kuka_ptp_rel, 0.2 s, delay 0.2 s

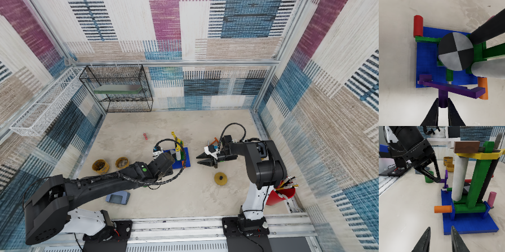R joints 4 110 53 -30 -82 -87, 285 -113 92, -8 99 -15, 100 8 -2, 25. L joints -53 87 50 -23 -20 -59, 258 55 78, 54 -17 -83, 12 -95 27, 11. Camera -45 -60 794, 62 -1 -78, -3 -100 -1

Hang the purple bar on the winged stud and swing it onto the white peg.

R: GRIP(25.7)
L: PTP_REL {A1 -0.93, A2 3.37, A3 4.15, A4 -4.74, A5 -1.67, A6 -0.60}
L: GRIP(0.0)
